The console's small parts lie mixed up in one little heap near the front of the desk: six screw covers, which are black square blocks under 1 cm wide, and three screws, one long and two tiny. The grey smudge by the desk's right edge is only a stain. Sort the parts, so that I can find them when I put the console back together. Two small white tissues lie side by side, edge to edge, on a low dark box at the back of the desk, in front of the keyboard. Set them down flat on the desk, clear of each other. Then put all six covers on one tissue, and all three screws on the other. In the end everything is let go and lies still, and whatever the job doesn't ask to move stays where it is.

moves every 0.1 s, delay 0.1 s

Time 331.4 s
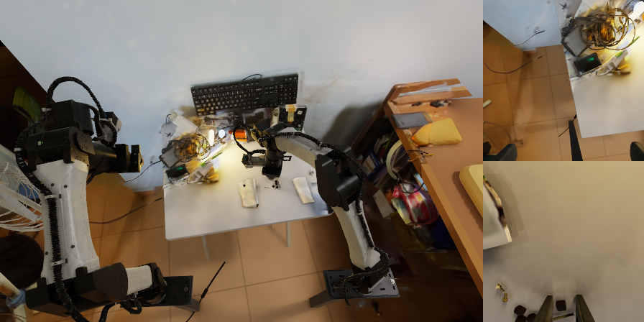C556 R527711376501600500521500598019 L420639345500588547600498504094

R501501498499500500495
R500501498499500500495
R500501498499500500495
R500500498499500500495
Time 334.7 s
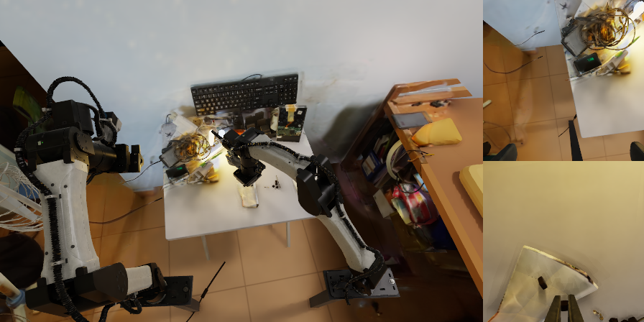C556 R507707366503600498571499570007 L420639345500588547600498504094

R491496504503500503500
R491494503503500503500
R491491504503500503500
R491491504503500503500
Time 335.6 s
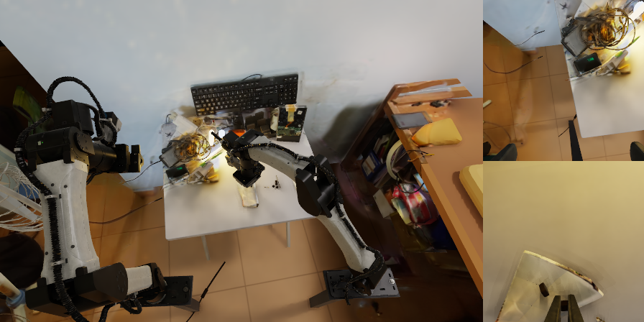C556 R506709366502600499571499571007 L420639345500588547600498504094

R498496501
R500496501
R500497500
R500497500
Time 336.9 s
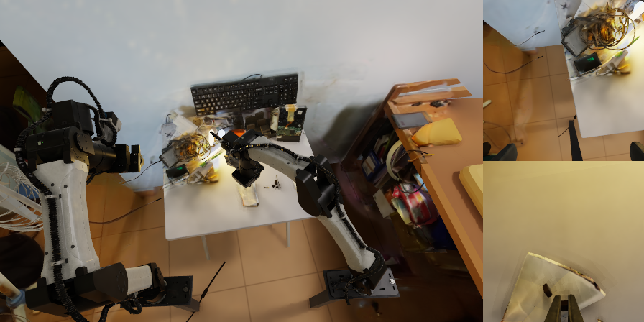C556 R505708366501600500571499570007 L420639345500588547600498504094

hold
hold
hold
hold
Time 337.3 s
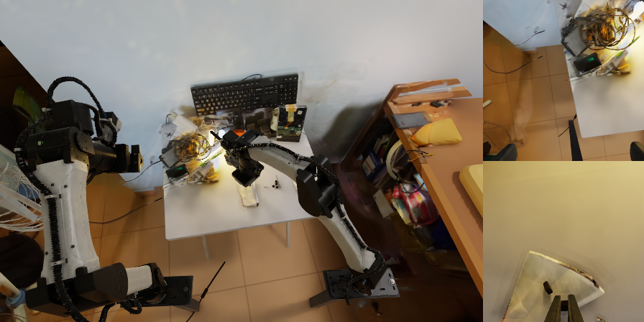C556 R505708366501600500571499570007 L420639345500588547600498504094

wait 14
R500500500500500500514
R500500500500500500511
R500500500500500500505
hold
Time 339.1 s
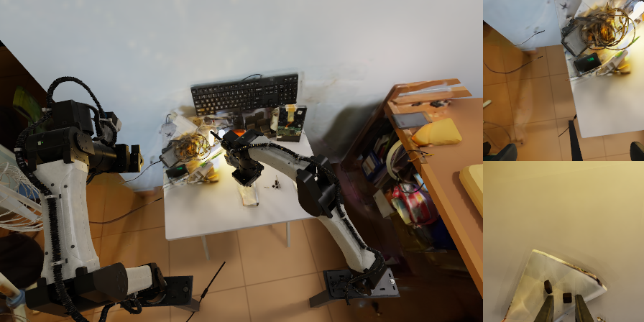C556 R505708366501600500571500570018 L420639345500588547600498504094

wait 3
R502486501
R504473502
R513469504500506500500
R521470505499512499500
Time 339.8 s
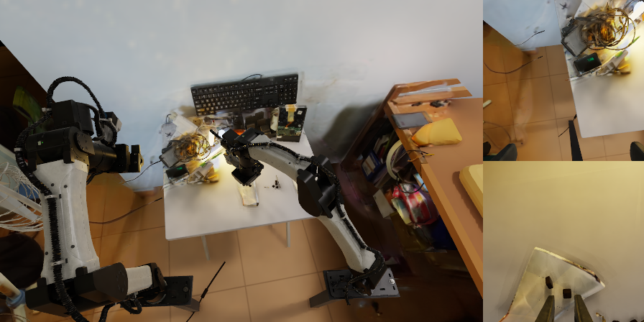C556 R505705367500600501571500570018 L420639345500588547600498504094

R534481504497519498500
R542489507497525498500
R545496507497527498500
R542498508498528498500
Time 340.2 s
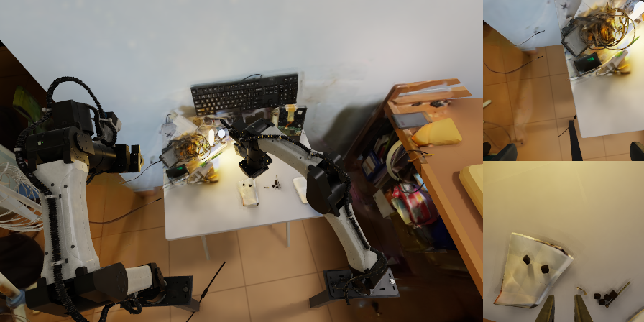C556 R513699369500600500582500557018 L420639345500588547600498504094

R537499511500528499500
R535499513501527500500
R524499510501520500500
R520499510501518500505
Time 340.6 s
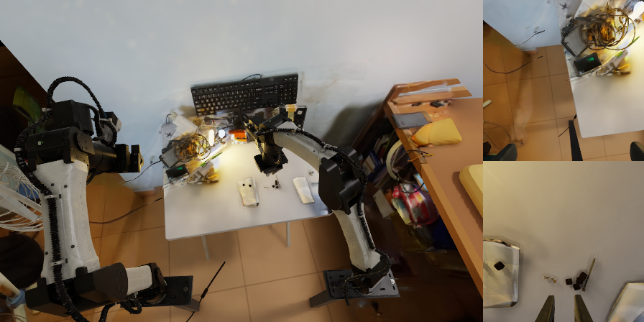C556 R526699372502600498594499533018 L420639345500588547600498504094

R517501509501518500505
R514507506501514500500
R510511504501509500500
R507512505501505500500
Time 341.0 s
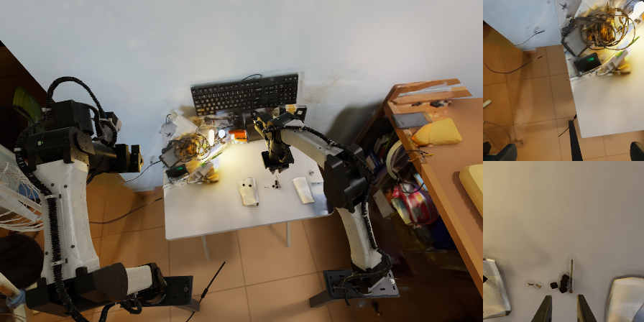C556 R531700374502600498598499519022 L420639345500588547600498504094

R504508505502503501500
R502507505
R502508504
R501506505
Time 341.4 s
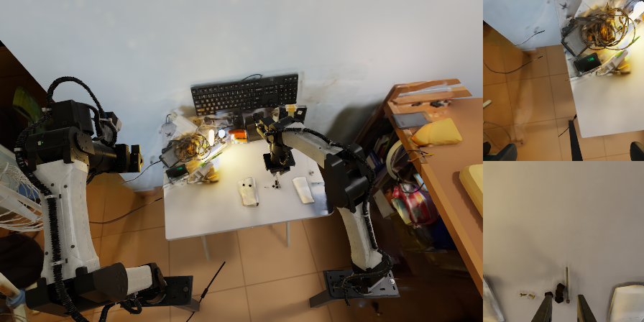C556 R532704374501600498599499517022 L420639345500588547600498504094

R501506505
R502507504
R503508503
R503506502
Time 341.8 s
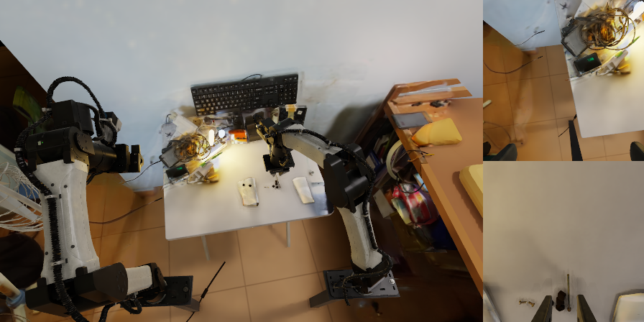C556 R532706374501600499599499516022 L420639345500588547600498504094

R502503503
R502502503
R503501503
R503501502
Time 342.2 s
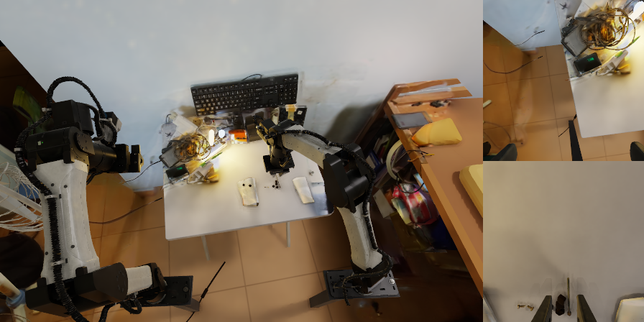C556 R532707374500600499599500516022 L420639345500588547600498504094

R503501502
R502501502
R501501501
hold
hold
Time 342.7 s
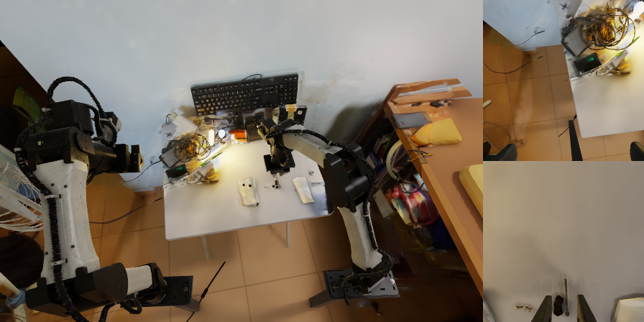C556 R533707375500600499599500515022 L420639345500588547600498504094

hold
R500505502
R500507502
R500510503
R501511502
R501514501
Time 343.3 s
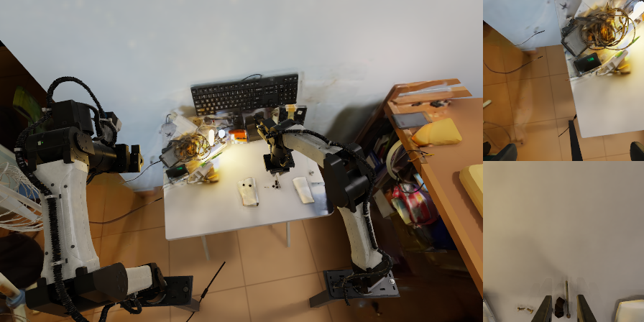C556 R532707375500600500599500515022 L420639345500588547600498504094

R502517499
R502519498497500498500
R503518497497500498500
R502516498497500498500
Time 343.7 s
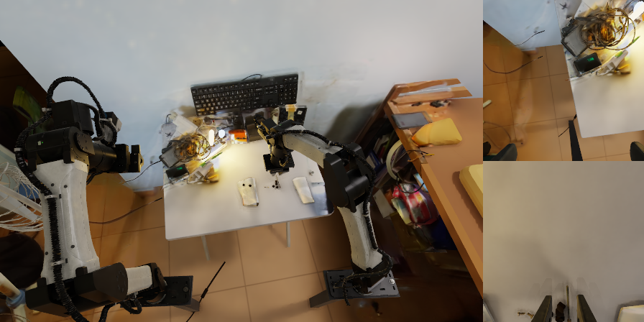C556 R532707376499600502599501515022 L420639345500588547600498504094

R503516497497500498500
R503516496497500498500
R503516496497500498500
R503515496496500498500
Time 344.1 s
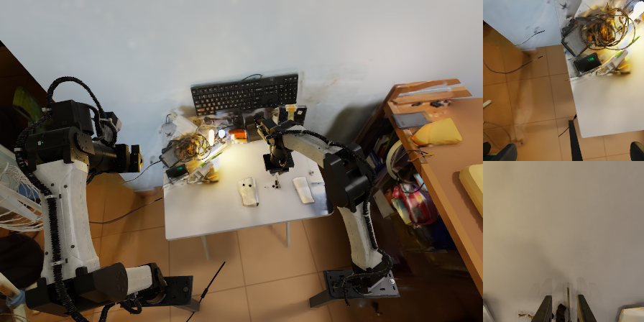C556 R532708376499600502599501515022 L420639345500588547600498504094

R502513497497500498500
R502510498498500498500
R501505499
hold
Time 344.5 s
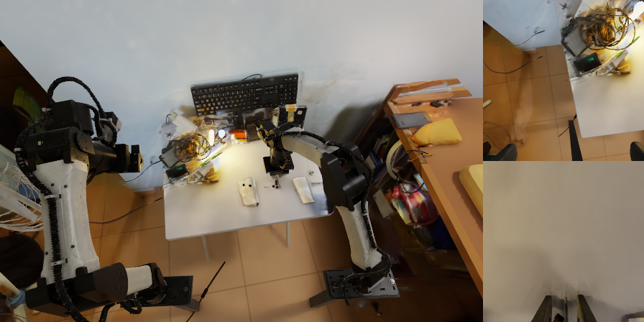C556 R532711376500600500599500515022 L420639345500588547600498504094

hold
R500502499499500500495
R500502499499500500495
R500502499499500500495
R501502499499500499495
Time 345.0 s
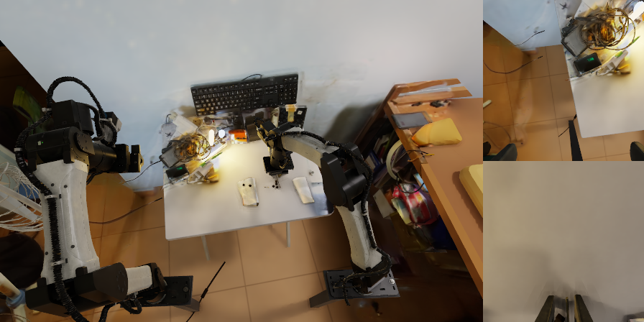C556 R532711376500600500599500515017 L420639345500588547600498504094

R501502499499500499495
R501502499499500499495
R501501499499500499495
R501501499499500499495
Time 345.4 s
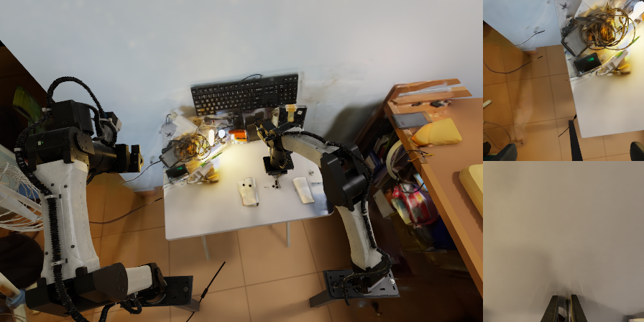C556 R532711376500600500599500515009 L420639345500588547600498504094

R501501499499500499495
hold
hold
hold
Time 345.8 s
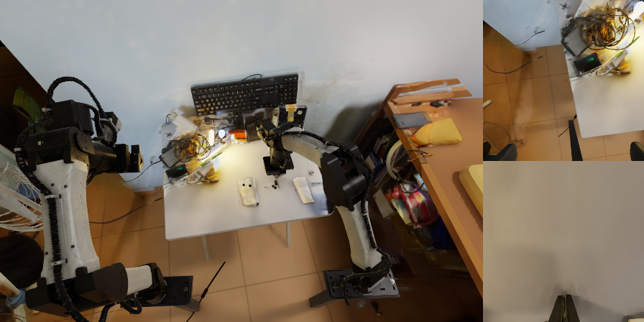C556 R532711376500600499599500515002 L420639345500588547600498504094

hold
R501489499
R502478498
R505467496
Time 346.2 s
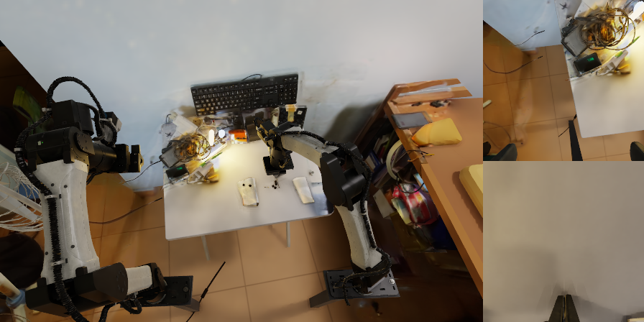C556 R532711376500600498599500515002 L420639345500588547600498504094

R509456495
R521459489
R532462484503499501500
R535464481504499502500
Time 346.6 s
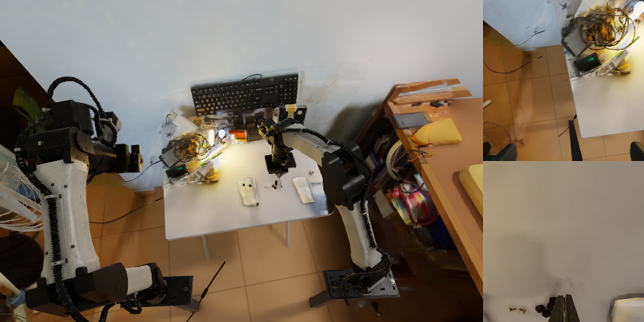C556 R536707374503600494599498513002 L420639345500588547600498504094

R536466482506498503500
R532470486508496504500
R529475488508496504500
R516477498509495504500
